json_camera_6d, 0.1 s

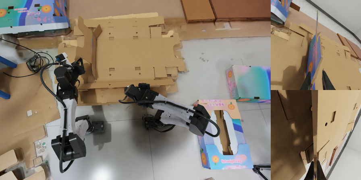R 60 -27 947, 12 -48 87, -1 -88 -48, 3. L -316 -166 863, 10 -81 58, 86 -22 -46, 18. Camera 1017, 3 -36 -93
{"right": {"position": [0.060, -0.027, 0.947], "rotation": [-0.992, -0.050, 0.113, -0.010, -0.877, -0.480], "gripper": 0.003}, "left": {"position": [-0.316, -0.166, 0.863], "rotation": [-0.495, -0.548, -0.675, 0.863, -0.217, -0.457], "gripper": 0.018}}

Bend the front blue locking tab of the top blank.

{"right": {"position": [0.061, -0.028, 0.947], "rotation": [-0.992, -0.056, 0.117, -0.008, -0.875, -0.483], "gripper": 0.000}, "left": {"position": [-0.318, -0.167, 0.859], "rotation": [-0.486, -0.535, -0.691, 0.872, -0.251, -0.419], "gripper": 0.000}}
